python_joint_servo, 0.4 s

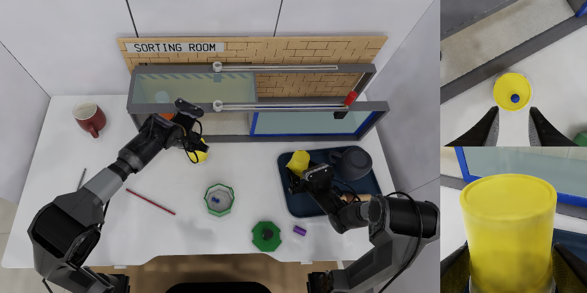R joints -8 105 -17 -33 -61 3, 343 -255 39, 85 35 -40, 38 -92 0, 66. L joints -32 101 -85 3 52 -5, 382 78 150, 38 -21 -90, -48 -88 0, 25. Camera 2 2 868, 45 -1 -89, 0 -100 1
right.servo_j([-0.131, 1.836, -0.296, -0.577, -1.066, 0.061])
right.gripper.move(0.066)
left.servo_j([-0.560, 1.767, -1.485, 0.058, 0.900, -0.079])
left.gripper.move(0.025)

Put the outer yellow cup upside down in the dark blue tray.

right.servo_j([-0.131, 1.852, -0.293, -0.557, -1.064, 0.055])
right.gripper.move(0.063)
left.servo_j([-0.560, 1.767, -1.485, 0.059, 0.897, -0.079])
left.gripper.move(0.026)
